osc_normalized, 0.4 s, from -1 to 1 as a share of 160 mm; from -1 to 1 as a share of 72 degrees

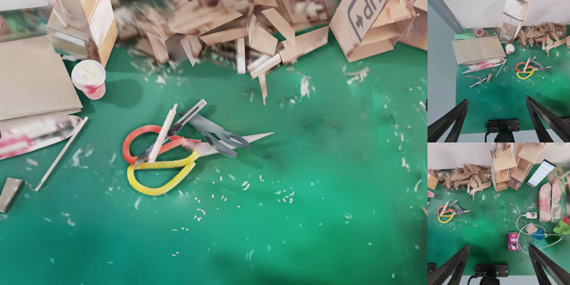R 270 -274 313, 49 0 -87, -1 -100 0, 92. L 271 267 314, 49 -2 -87, -1 -100 1, 92. Camera 53 14 803, 36 -3 -93, -7 -100 0

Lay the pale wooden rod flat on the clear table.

[0.057, 0.200, -0.118, 0.005, 0.041, -0.031, -0.82, 0.000, 0.000, 0.000, 0.000, 0.000, 0.000, -1.00]
